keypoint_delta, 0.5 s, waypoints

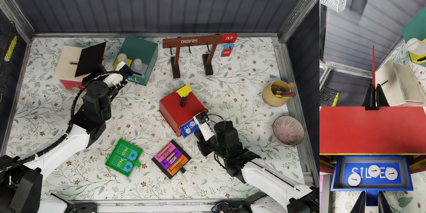R 156 877 274, -41 69 59, 83 0 56, 16. L -192 701 442, -16 18 97, 46 88 -8, 4. Camera 928, 1 92 40, 100 -1 0

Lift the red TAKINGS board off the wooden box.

R494499511490498495510498509 L489453473556524491548544497
